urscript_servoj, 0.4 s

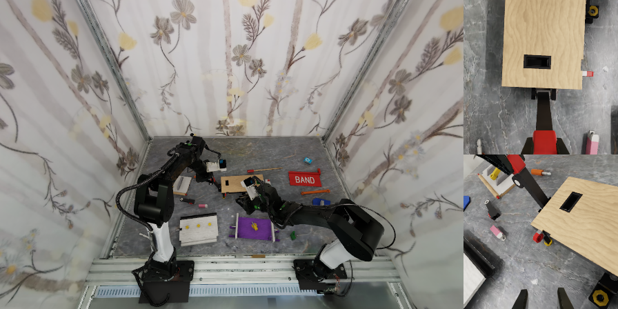R joints 46 90 36 22 -11 17, 271 12 87, 44 71 -54, 66 -67 -34, 24. L joints -14 110 90 -62 24 67, 364 146 114, 1 -42 -91, -99 -10 4, 18. Camera -127 63 893, 64 -2 -77, -1 -100 1
servoj([0.7957, 1.5763, 0.6370, 0.3818, -0.1920, 0.3029]) # right
rq_move(190) # right
servoj([-0.2393, 1.9222, 1.5743, -1.0820, 0.4256, 1.1682]) # left
rq_move(207) # left

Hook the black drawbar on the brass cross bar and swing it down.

rq_move(191) # right
servoj([-0.1557, 1.8794, 1.4490, -0.9707, 0.5982, 1.2623]) # left
rq_move(243) # left
